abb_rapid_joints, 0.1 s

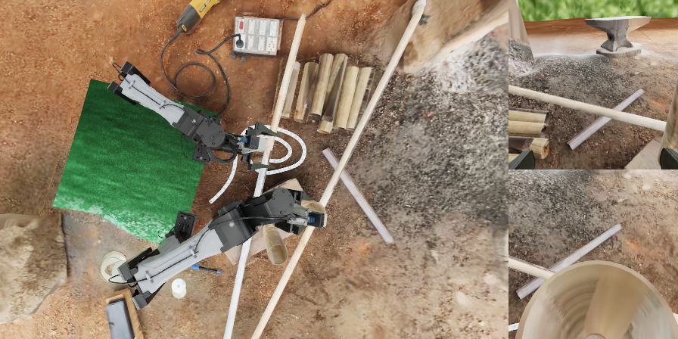R joints 43 99 96 -33 32 20, 416 45 401, 86 9 -50, 10 -99 1, 65. L joints -19 34 31 -3 -23 -1, 283 192 390, 99 7 -9, 7 -100 -3, 92. Camera 244 98 957, -1 5 -100, 97 24 0
T_ROB_R: MoveAbsJ [42.9,99.2,96.4,-32.8,31.7,20.2], vmax, fine, tool0;
T_ROB_R: g_MoveTo 65.1;
T_ROB_L: MoveAbsJ [-19.4,34.4,30.9,-2.6,-23.4,-0.9], vmax, fine, tool0;
T_ROB_L: g_MoveTo 91.6;

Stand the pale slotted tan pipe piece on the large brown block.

T_ROB_R: MoveAbsJ [42.8,97.6,93.5,-31.0,32.9,21.2], vmax, fine, tool0;
T_ROB_R: g_MoveTo 24.3;
T_ROB_L: MoveAbsJ [-15.6,35.3,34.5,-6.5,-19.8,-2.2], vmax, fine, tool0;
T_ROB_L: g_MoveTo 92.2;
